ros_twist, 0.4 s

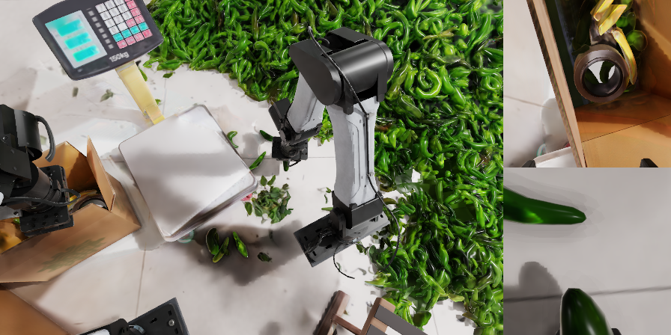R 271 -279 44, 16 -9 -98, -52 -86 -1, 26. L 283 258 318, 16 28 -94, 98 -15 13, 63. Camera -1 -19 830, 34 -17 -93, -46 -89 -1

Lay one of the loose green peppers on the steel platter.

right_twist: {linear: {x: 0.015, y: 0.068, z: 0.082}, angular: {x: 0.00, y: 0.01, z: 0.22}}
right_gripper: {position: 0.021}
left_twist: {linear: {x: -0.073, y: -0.100, z: -0.009}, angular: {x: 0.04, y: 0.02, z: -0.40}}
left_gripper: {position: 0.064}
